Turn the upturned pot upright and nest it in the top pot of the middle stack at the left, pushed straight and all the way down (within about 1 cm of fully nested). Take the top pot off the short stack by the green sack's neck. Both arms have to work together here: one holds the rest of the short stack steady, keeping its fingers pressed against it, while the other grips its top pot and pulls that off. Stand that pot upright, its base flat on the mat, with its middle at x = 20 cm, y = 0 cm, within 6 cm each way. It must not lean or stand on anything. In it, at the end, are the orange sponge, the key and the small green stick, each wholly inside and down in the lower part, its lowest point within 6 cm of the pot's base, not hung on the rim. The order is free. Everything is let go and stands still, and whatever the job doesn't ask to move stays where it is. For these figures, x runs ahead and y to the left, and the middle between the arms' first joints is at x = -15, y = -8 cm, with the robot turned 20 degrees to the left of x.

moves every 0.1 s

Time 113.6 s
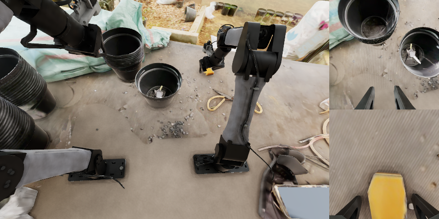C559 R561640403489595531596502528079 L450567340511583554598501479030

hold
hold
hold
hold
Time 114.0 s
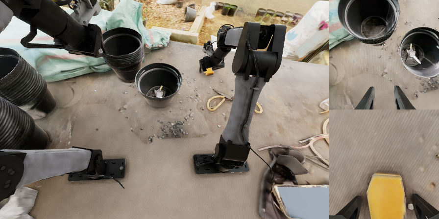C559 R561640403490594531596501528079 L450567340511583554598501479030

R501500499500500500460
R501500499500500500460
R500500499499500500460
R499500498499500501460
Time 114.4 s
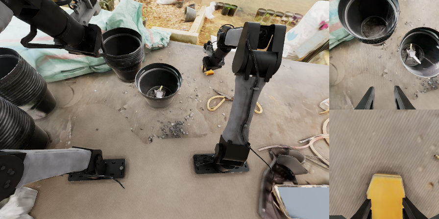C559 R562640403491594531596500528042 L450567340511583554598501479030

R499500498499499501460
R499500498499499501460
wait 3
R499499499
R498491500
R497484500
R494468498
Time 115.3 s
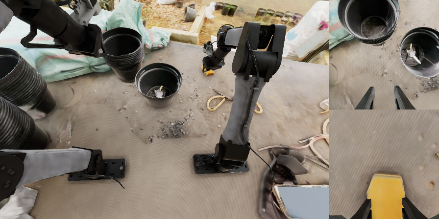C559 R562640403491595530596501528042 L450567340511583554598501479030

R493453498
R482438493503500501490
R471427488505499500490
R474434490506500500490
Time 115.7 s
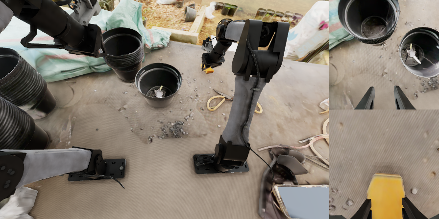C559 R557631399489596526595503530042 L450567340511583554598501479030

R470430487507500500490
R470433481505501500490
R464432473505501500490
R458428469506501500490
